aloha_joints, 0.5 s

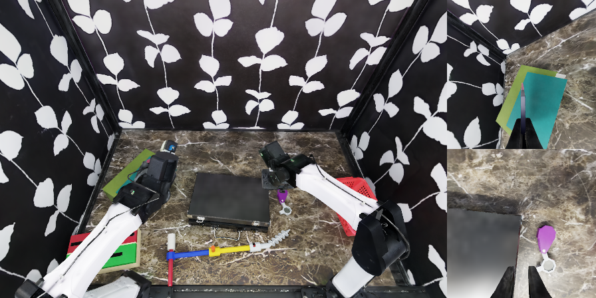R joints 33 97 79 -51 14 28, 351 -137 147, 42 -2 -91, 0 -100 3, 14. L joints -27 65 61 -37 -40 11, 326 266 271, 80 32 -51, -2 -83 -56, 4. Camera -114 51 893, 64 -1 -77, 0 -100 1
[-0.469, 1.128, 1.064, -0.640, -0.700, 0.198, 0.04, 0.572, 1.690, 1.378, -0.888, 0.246, 0.488, 0.15]

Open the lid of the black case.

[-0.230, 1.125, 1.212, -0.976, -0.639, -0.143, 0.00, 0.783, 1.400, 1.123, -0.861, 0.572, 0.309, 0.27]
